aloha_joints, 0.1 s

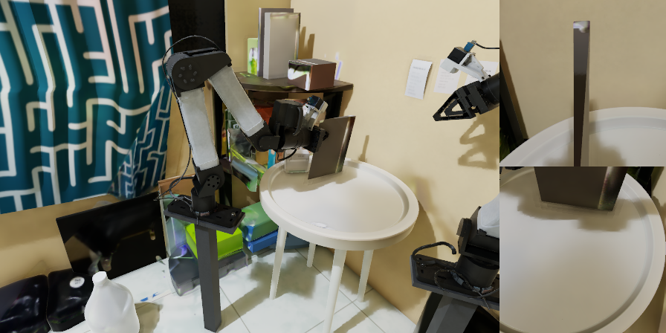R joints -7 63 78 -83 -43 -59, 210 -219 784, 35 65 -68, 87 -49 -2, 60. L joints -47 81 23 48 -15 -1, 300 53 655, 84 -52 -17, -53 -85 -4, 5. Camera -563 -47 987, 82 33 -47, 38 -93 1
[-0.815, 1.412, 0.395, 0.840, -0.256, -0.018, 0.06, -0.125, 1.104, 1.356, -1.448, -0.754, -1.029, 0.64]

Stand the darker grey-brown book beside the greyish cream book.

[-0.811, 1.384, 0.423, 0.881, -0.252, -0.024, 0.00, -0.125, 1.104, 1.356, -1.448, -0.754, -1.029, 0.64]
